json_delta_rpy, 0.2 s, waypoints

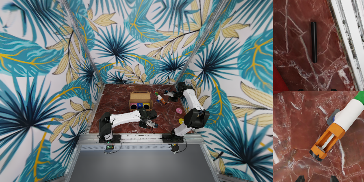R 339 -304 196, 20 29 -93, 93 -36 8, 30. L 100 -26 145, 2 -14 -99, -93 36 -7, 30. Camera -105 62 890, 63 -2 -78, -1 -100 2

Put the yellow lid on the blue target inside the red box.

{"right": {"position": {"x": -29.1, "y": -51.6, "z": -21.9}, "rotation": {"roll": -10.0, "pitch": 2.1, "yaw": -2.6}, "grip": 0.38}, "left": {"position": {"x": 14.1, "y": 1.7, "z": -50.7}, "rotation": {"roll": 7.3, "pitch": -2.8, "yaw": 1.1}}}
